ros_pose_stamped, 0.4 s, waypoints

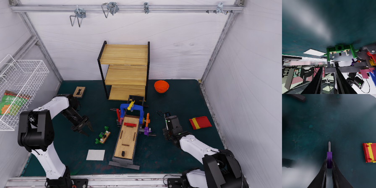R 297 -252 43, 63 -5 -77, 18 -96 21, 13. L 257 227 83, -31 -53 -79, 78 -62 11, 32. Camera -139 -67 873, 66 0 -75, -1 -100 0
right_pose: {position: {x: 0.2967, y: -0.2520, z: 0.0425}, orientation: {x: 0.934, y: 0.121, z: 0.331, w: 0.067}}
right_gripper: {position: 0.0128}
left_pose: {position: {x: 0.2567, y: 0.2275, z: 0.0827}, orientation: {x: 0.860, y: 0.397, z: -0.264, w: 0.183}}
left_gripper: {position: 0.0319}

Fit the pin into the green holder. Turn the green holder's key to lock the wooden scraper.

right_gripper: {position: 0.0000}
left_pose: {position: {x: 0.2486, y: 0.2226, z: 0.0791}, orientation: {x: 0.784, y: 0.485, z: -0.326, w: 0.207}}
left_gripper: {position: 0.0314}
